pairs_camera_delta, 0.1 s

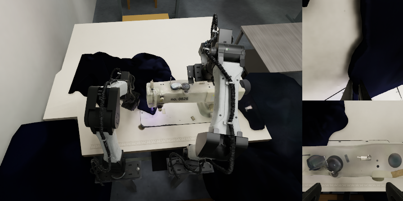R 205 -94 697, -3 11 99, 100 -7 4, 94. L -85 30 959, 26 39 89, 43 -87 25, 9. Camera 838, -1 -55 -84

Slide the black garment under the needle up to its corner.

R: position x=+0 y=+0 z=+0 | L: position x=+0 y=+4 z=+1 rotation rx=-0.5 ry=+0.0 rz=+0.3 grip=+13
